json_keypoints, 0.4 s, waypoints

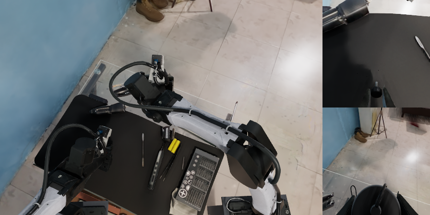R 448 7 170, 86 -17 -49, -15 -99 7, 55. L 231 206 46, 59 -27 -76, -40 -92 2, 15. Camera 19 8 862, 41 0 -91, -3 -100 -1
{"right": {"points": [345.0, 26.6, 227.8, 453.7, 43.6, 167.0, 442.2, -30.4, 172.1]}, "left": {"points": [159.4, 239.2, 136.9, 223.8, 190.4, 46.5, 237.7, 222.0, 45.9]}}

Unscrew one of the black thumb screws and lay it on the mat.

{"right": {"points": [330.5, 49.0, 225.8, 434.6, 50.5, 163.7, 429.8, 16.4, 164.3]}, "left": {"points": [158.3, 241.1, 118.8, 222.4, 201.7, 24.7, 230.3, 220.0, 24.6]}}
